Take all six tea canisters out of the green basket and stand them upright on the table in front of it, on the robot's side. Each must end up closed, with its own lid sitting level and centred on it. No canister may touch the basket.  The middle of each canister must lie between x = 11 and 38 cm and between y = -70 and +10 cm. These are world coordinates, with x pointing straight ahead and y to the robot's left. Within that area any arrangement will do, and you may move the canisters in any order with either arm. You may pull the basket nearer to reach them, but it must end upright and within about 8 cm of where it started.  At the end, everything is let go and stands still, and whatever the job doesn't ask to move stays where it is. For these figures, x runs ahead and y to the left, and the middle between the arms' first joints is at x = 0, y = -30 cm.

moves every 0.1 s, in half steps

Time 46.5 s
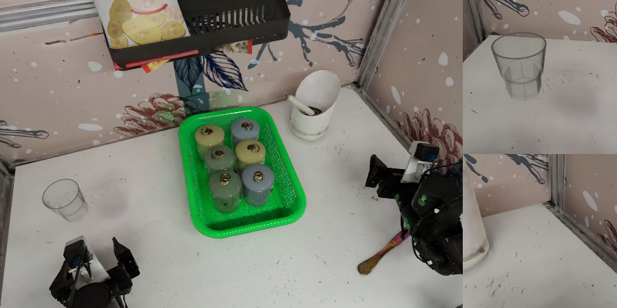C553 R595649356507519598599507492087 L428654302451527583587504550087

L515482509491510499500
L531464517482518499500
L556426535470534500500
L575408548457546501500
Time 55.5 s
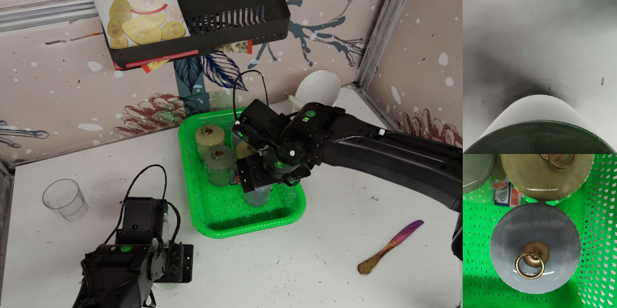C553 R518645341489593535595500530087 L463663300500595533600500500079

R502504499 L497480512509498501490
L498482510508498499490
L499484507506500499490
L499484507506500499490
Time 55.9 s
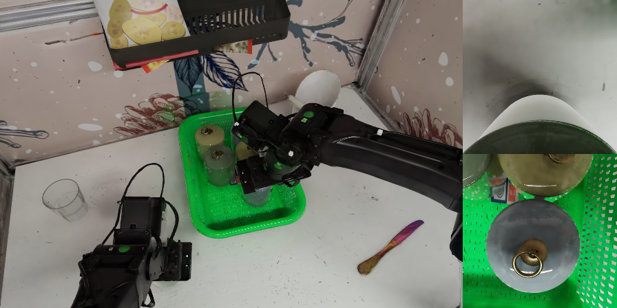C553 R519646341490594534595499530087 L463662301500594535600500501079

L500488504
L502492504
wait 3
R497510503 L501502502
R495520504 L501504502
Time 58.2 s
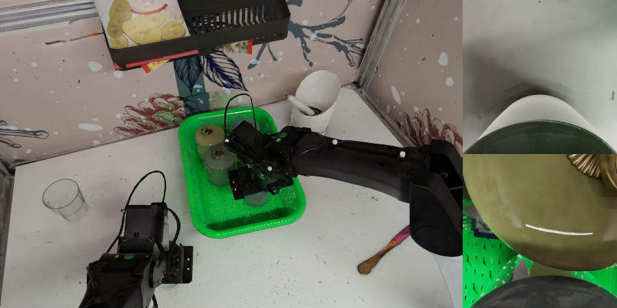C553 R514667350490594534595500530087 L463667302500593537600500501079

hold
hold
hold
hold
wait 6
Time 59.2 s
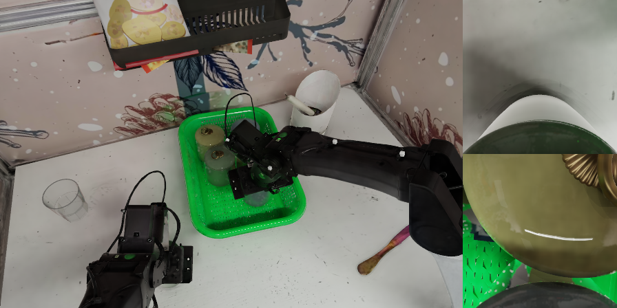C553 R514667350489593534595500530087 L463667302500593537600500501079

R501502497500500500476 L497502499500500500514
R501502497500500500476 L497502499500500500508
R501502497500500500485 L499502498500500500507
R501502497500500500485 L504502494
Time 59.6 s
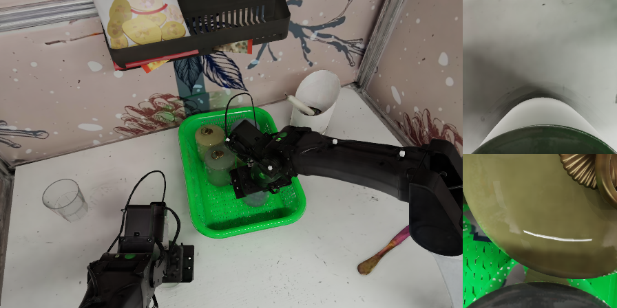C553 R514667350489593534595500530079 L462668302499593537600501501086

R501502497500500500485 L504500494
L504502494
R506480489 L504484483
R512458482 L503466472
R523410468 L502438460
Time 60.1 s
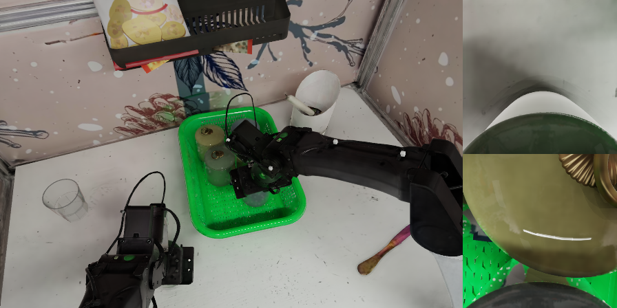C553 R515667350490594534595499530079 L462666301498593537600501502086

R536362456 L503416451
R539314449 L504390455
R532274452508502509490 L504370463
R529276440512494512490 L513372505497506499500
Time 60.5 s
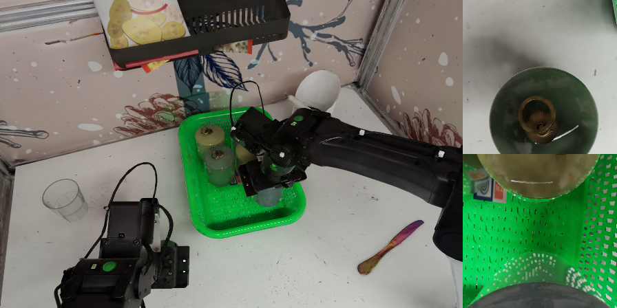C553 R520650343493595531595497531079 L462649297498592539600501502086

R540304420509486511490 L525388533497512497500
R552370397506466504490 L541444565497522497500
R550418389503448503490 L550492587495530498500
R545456387503436501490 L557520602497536497500
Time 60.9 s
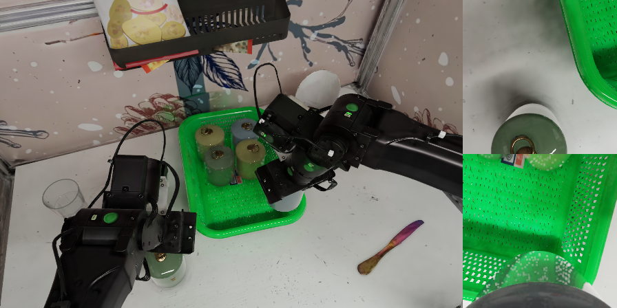C553 R528634327487595529589498546079 L467641309502592539600501493086

R530468393505428507490 L559514618503538497500
R513466399508426514490 L559498633513538494500
R508462401508424518490 L563488641517540493500
R503466405509422520490 L563490641517540493500
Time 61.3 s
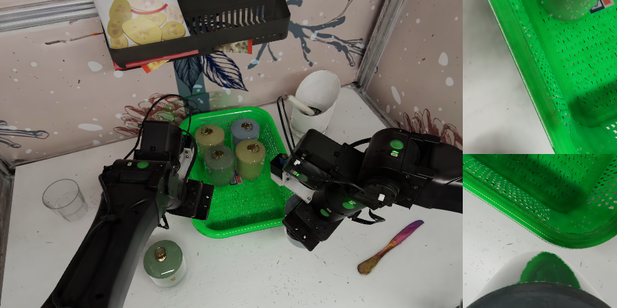C553 R535636309481596519566498575079 L474644330509591540597500477086

R504476407507422521490 L565494637517540493500
R499526426508442518490 L562498619513538494500
R493568444508462518490 L557500602511536495500
R482592473508480518490 L547498574507532495500
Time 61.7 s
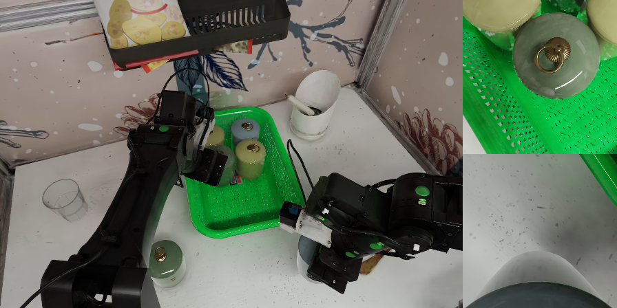C553 R541648296478597512544499590079 L481645351517588545593502462086

R468590496507490521490 L538500553502526495500
R452554514510494528490 L529500522498520496500
R443532520511496530490 L521500504497514497500
R444502517509496527490 L518500490497510497500
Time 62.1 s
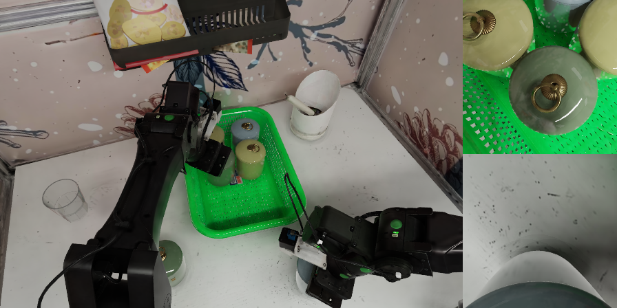C553 R542664295476596511541499591079 L483646356520587544590502457086

R452482516509498522490 L517496495498508496500
R458470514509498520490 L516496497498508496500
R466470512507498517490 L516496497498508496500
R473472509504498515490 L513496499500506496500
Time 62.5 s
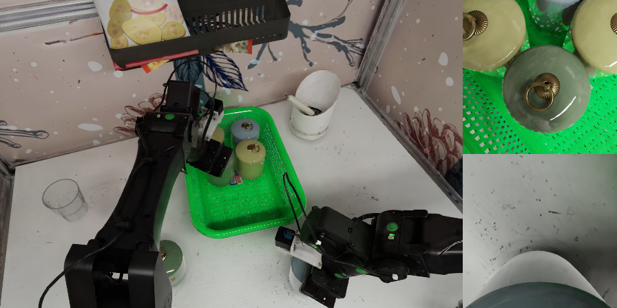C553 R539664296472595513541499591079 L484645356521587544589501454086

R475474508504498514490 L509500501
R479474507505498511490 L504504498
R480476504504498509490
R485478504504500509490
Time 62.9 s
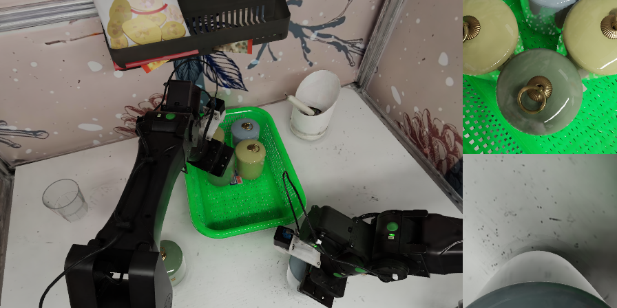C553 R538664296470595514540500591079 L485645356523587543588500453086

R487478506503500507490
R489482505502500506490
R493490503
hold
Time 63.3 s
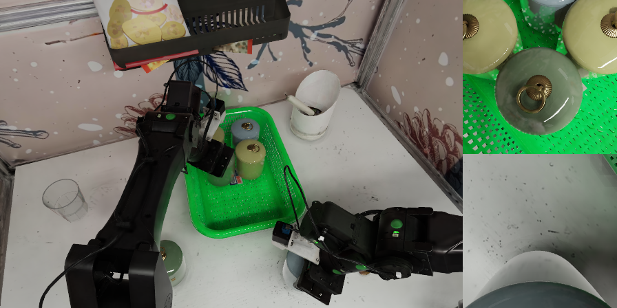C553 R536661297467593515541500591079 L485646356523587543588500453086

R503504497
R503504497
R503504497 L499496503
R504504498 L499496503
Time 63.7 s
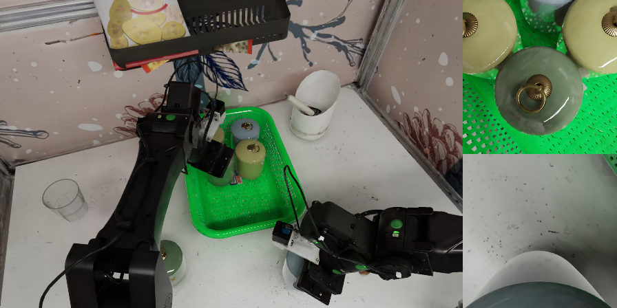C553 R536661297467593515541500591079 L485646356523587543588500453086

R504504498
R504504498
R504504498
R504504498
R504504498
R504508498 L501506506
R504510498 L504516509
R504518498 L509536520
R505526496 L512558528
R505534496 L516580532
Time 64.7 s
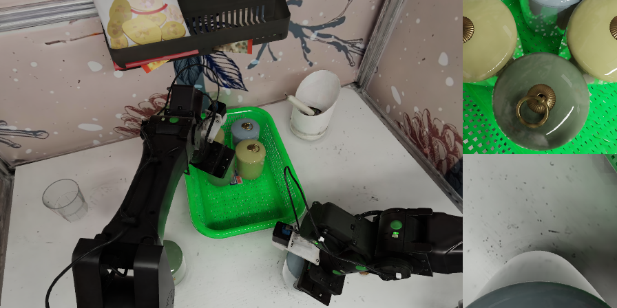C553 R536662297467593515540500591079 L486651358523587543588500453086

R504540498 L518588532
R502540499 L521578539
R498540501 L523568544
R500534500 L520548541
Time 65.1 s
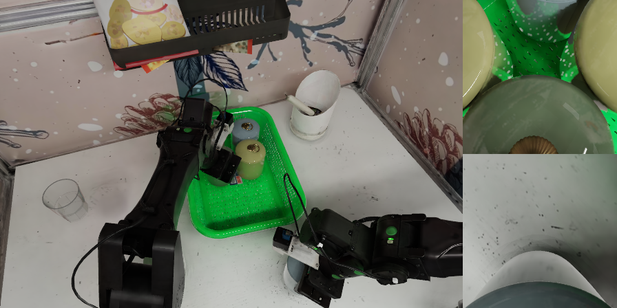C553 R537666296468593515540500592079 L491663364524587543587500451086

R498528501 L511536535
R498522501 L500524515496494502500
R500518500 L495518504496494502500
R502518499 L491516495494496502500
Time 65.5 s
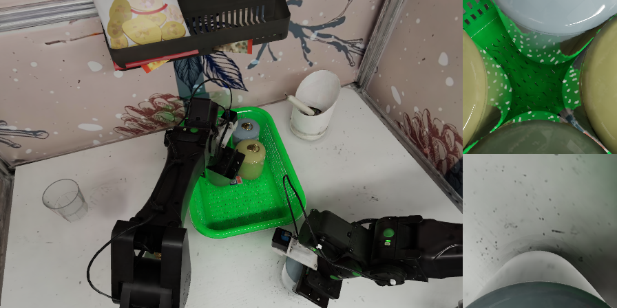C553 R536667296467593515540500592079 L492665368525586545587500451086

R504518498 L491516493494496502500
R504518498 L491516493494496502500
R504518498 L491516495494496502500
R504514500 L493514494494496502500
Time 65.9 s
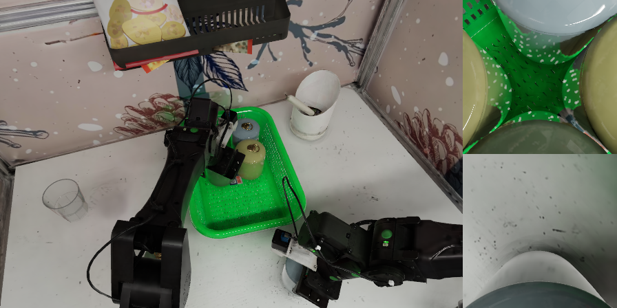C553 R536668296467593515540500592079 L492665368525586545587500451086

R503508501 L493514494494496502500
R503504501 L495514493494496502500
R503504501 L497514493494498502500
R504504500 L497512493
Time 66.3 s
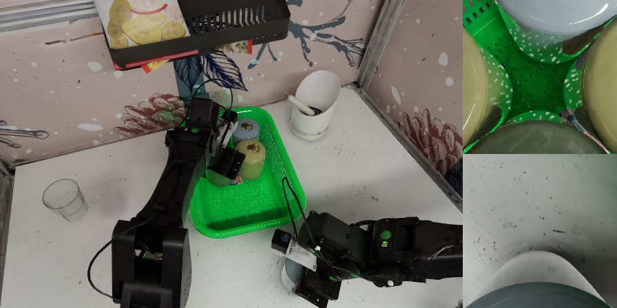C553 R536669296467593515540500592079 L492665368524586545588501452086

R504504500 L497512493
R502504499 L495510493
R502504499 L496510495
R502504499 L496510495
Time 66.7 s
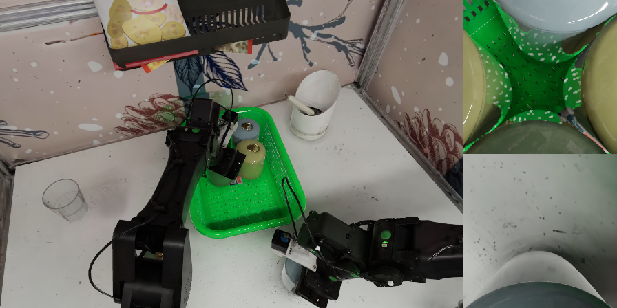C553 R536669296467593515540500592079 L493665368523587544588501452086

R502504499 L496510495
R502504499 L496508495
R502504499 L496510495
R502504499 L496508495
R502504499 L496508495
R502504499 L496508495
R502504499 L496508495
R502504499 L497508497
R502504499 L497508497
R502504499 L497508497
R504504498 L497508497
R504504498 L497506497
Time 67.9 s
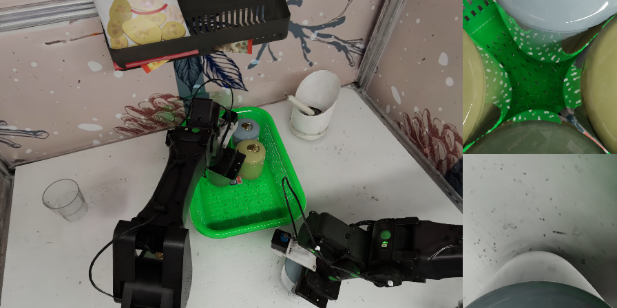C553 R536669296467593515540500592079 L492665368523587544588501452086

R504504498 L497508497
R504504498 L497506497
R504504498 L497506497
R504504498 L497506497
R504504498 L497506497
R504504498499500498514 L497506497497500499477
R506504498499500498508 L497506497497500499477
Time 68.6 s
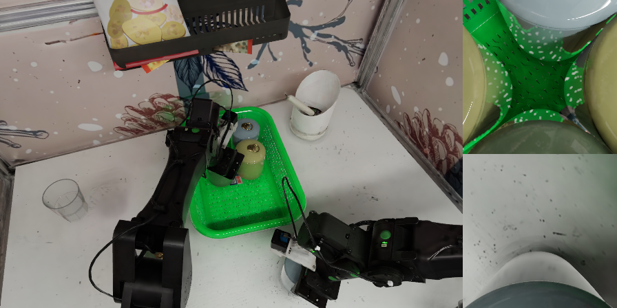C553 R536669296467593515540500592083 L492666368523587544588501452080

R506502498499500498507 L499504498497500499484
R504494498 L499504498498500501484
R500488500 L499504498497500499484
R500488500 L499504498
R506480498 L500484485
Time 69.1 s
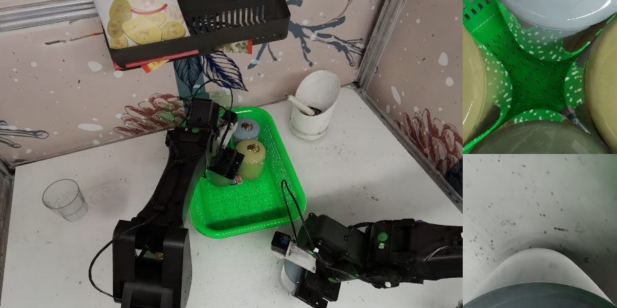C553 R537670296468594514540500592086 L492666368523587544588501452080

R509472496 L499464472
R517460493 L502426434
R522452491 L507390399
R526444489 L514350376
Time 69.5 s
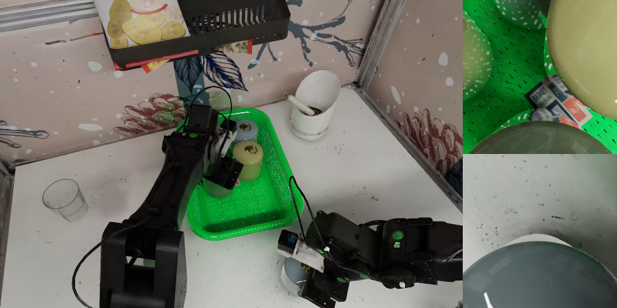C553 R539665295467593515540500592086 L491665355522591536588498453080

R526440489 L524312383512498497490
R523430488 L532284397524500496490
R521424489 L538262410539502494490
R518416490 L540274415546504491490
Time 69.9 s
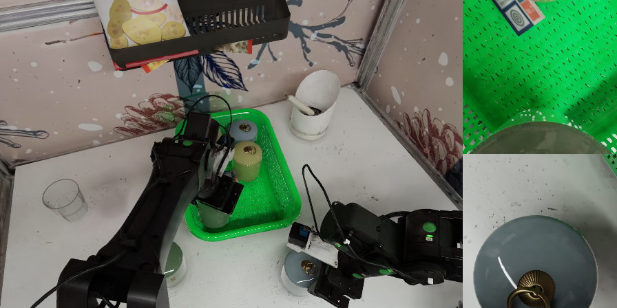C553 R542655294465593516540500592086 L490652332518595526590495457080

R516412491 L537304408546502491490
R509420507498504496500 L525350407542498491490
R503428523498510496500 L517384403536496493490
R493456544498520496500 L514404400534496492490
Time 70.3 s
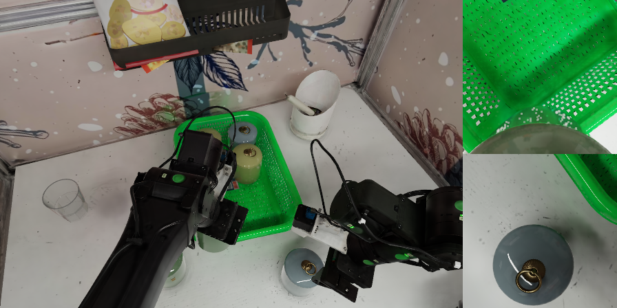C553 R541641296464592517542500591086 L490641312516594531591497459080

R484484564501528497500 L515410409535494491490
R477506573501534497500 L513420409535494491490
R470508578504538500500 L513426409535494491490
R459498587509540507500 L515470433537496491490
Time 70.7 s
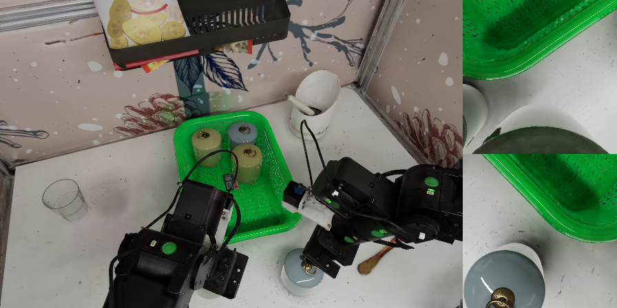C553 R538642306470593521555499583086 L489643290513595529593498463080

R452492592511540511500 L516506461539498490490
R453492594514542512500 L520540502542500486490
R454494596513542510500 L529548542546502485490
R454494596513542510500 L540518572553504482490
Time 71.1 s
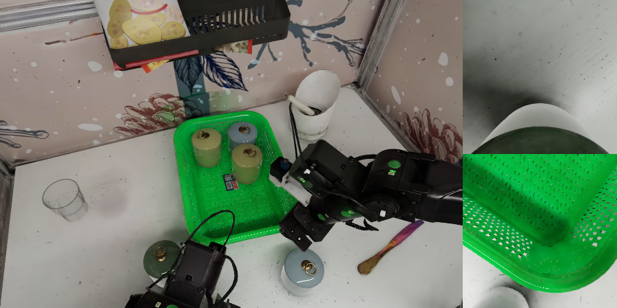C553 R531643318473592529570498572086 L485664276509597523594499466080

R455494598513544510500 L546488591557506480490
R457496597513544510500 L548452597557506480490
R460496595513544510500 L544446581549506483490
R460498595513544510500 L538442564542506486490
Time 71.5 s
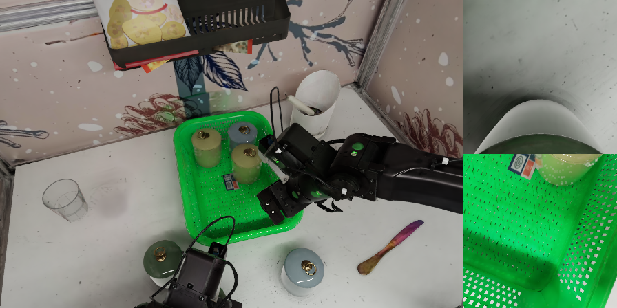C553 R524644330476590538582498557086 L487667281512594532594500467080

R463498596514544507500 L535442557536506487490
R462500595514544507500 L534442553534508488490
R466500593514544507500 L535440550534508488490
R475502583511540506500 L532442549532508488490
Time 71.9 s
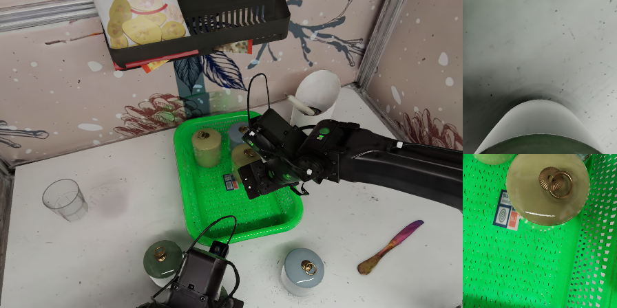C553 R517645343480587546591499540086 L488667282513593535594500466080

R480504576510538502500 L529444546530506489490
R488506564507534501500 L520450541527504491490
R491508556506530499500 L514462533519502494490
R498510546506526498500 L510474524513502494490
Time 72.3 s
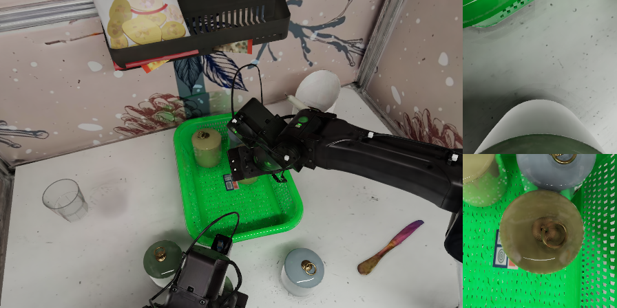C553 R512645352484585551596501527086 L490662286516589543594500465080

R500508541505524496500 L507484517507502497490
R504508531505518496500 L504490509
R509508520502512495500 L502494504
R514508513502510495500
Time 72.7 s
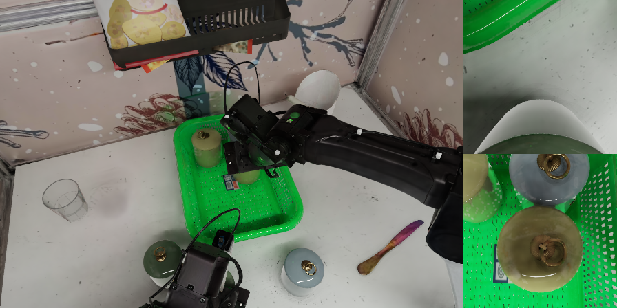C553 R511645355487584552598501522086 L491660288517587546593500464080

R512508512502508495500
R510508513502506495500
R508508514502506495500
R507506512503506497500
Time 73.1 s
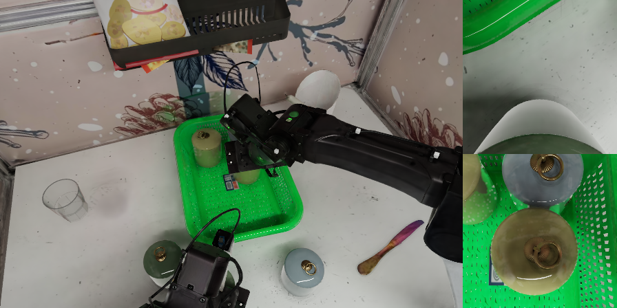C553 R512645356489584553598500520086 L491660288517587546593500464080

R506504508
R503502503
hold
hold
